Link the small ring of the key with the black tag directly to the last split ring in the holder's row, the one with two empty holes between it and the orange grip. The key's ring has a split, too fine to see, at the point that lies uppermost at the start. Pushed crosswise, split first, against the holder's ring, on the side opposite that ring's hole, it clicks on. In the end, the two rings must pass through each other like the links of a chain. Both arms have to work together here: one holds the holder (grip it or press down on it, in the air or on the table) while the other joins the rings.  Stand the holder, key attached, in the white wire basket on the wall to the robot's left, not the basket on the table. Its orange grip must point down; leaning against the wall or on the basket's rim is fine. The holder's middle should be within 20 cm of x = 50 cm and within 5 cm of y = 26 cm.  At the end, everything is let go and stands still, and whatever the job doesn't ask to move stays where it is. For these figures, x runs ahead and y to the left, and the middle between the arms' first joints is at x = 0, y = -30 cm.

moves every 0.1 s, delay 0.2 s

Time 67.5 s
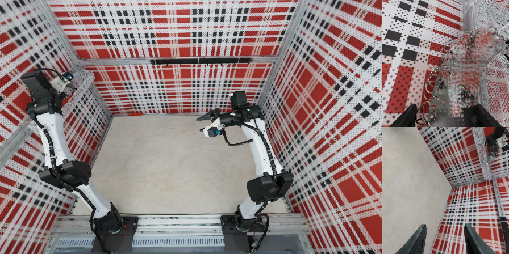C550 R507627363409539514471417547049 L338598399435520573536593507071

L502501498
hold
hold
hold
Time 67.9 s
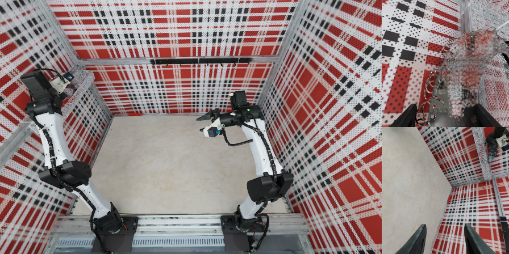C550 R507627363409539514471417547049 L338599398436522573537593505071

hold
L500499500500500500514
L500499499500499500512
L500499500500499501510
L499503501
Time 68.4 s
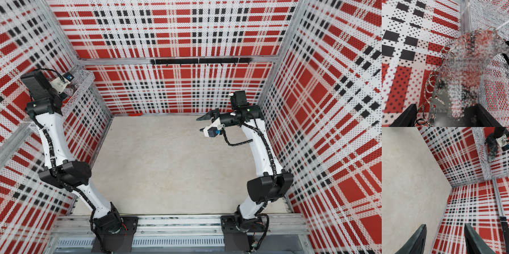C550 R507627363409539514471417547049 L339599398436521574537593506077

L499503501
L500503501
L504502497
L508499492
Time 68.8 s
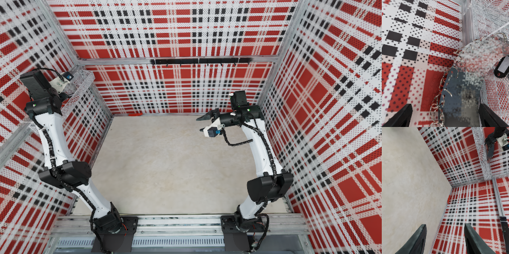C550 R507627363409539514471417547049 L339598398436521574537593506083

L516492481
L523481471503500502500
L528477466504500502500
L527476468504500502500
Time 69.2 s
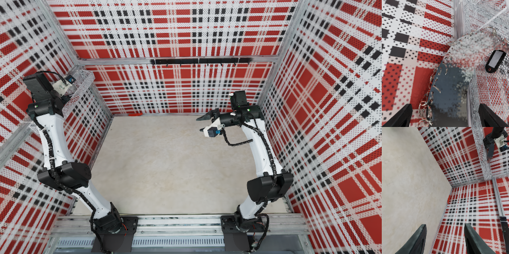C550 R507627363409539514471417547049 L341602395436525572538592502083

L522482474503500501500
L517492481
L511501489
L509505491
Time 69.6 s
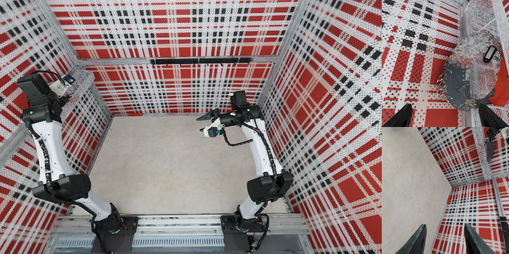C550 R507627363409539514471417547049 L349593385436519574536593507083

L509504492
L509503490
L510500489
L509499489
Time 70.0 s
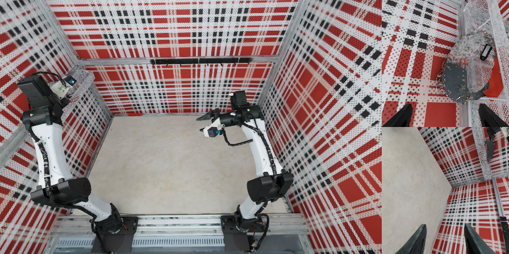C550 R507627363409539514471417547049 L351594384436521574536593506083

L509500490
L508502491
L506504493
L504505495
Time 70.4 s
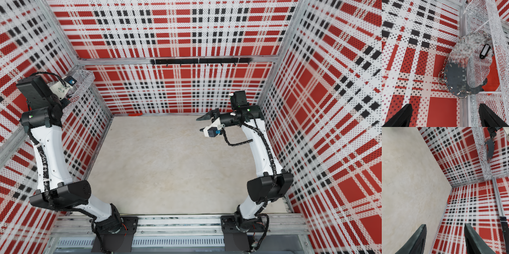C550 R507627363409539514471417547049 L353592381435520574536593507083

L503504497
L503505498
L503504498
L503504498
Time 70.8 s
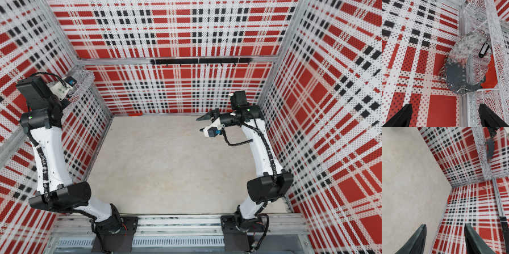C550 R507627363409539514471417547049 L354592380435520574536593506083

L503503498
L502502499
hold
hold
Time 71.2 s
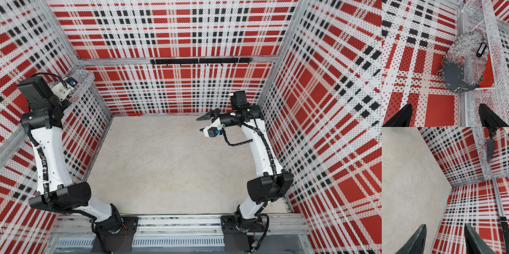C550 R507627363409539514471417547049 L354593380436521573537593505083

hold
hold
hold
hold
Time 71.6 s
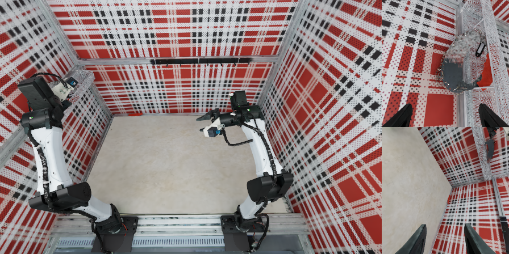C550 R507627363409539514471417547049 L354594380435522573537593505083

hold
hold
hold
hold
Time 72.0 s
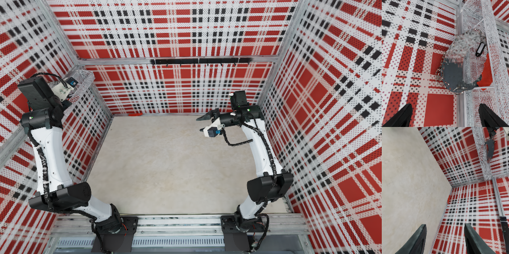C550 R507627363409539514471417547049 L354594380435522573537593505083

hold
hold
hold
hold
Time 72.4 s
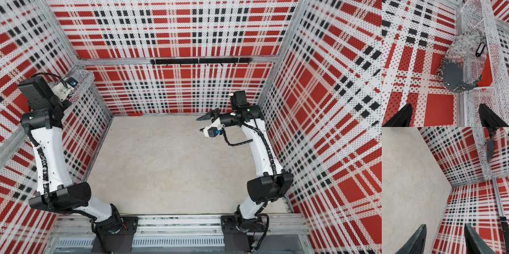C550 R507627363409539514471417547049 L354594380435522573537593505083

hold
hold
hold
hold
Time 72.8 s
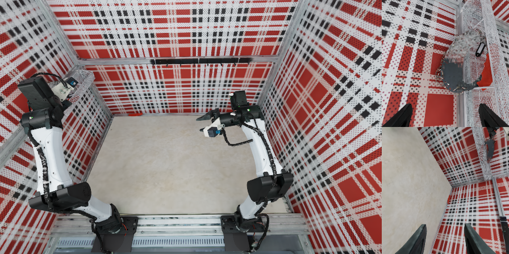C550 R507627363409539514471417547049 L354594380435522573537593505083

done
